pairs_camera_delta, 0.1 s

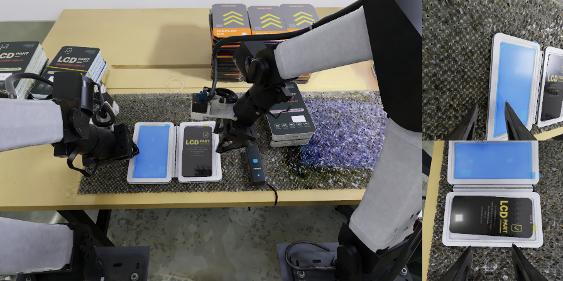R 19 -3 636, -54 55 64, -5 -78 62, 52. L -188 28 625, 25 21 95, 95 -26 -19, 36. Camera 547, 0 -60 -80

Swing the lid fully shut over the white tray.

R: grip=-1 | L: position x=+3 y=-15 z=-4 rotation rx=+1.7 ry=+1.7 rz=+0.0 grip=-1
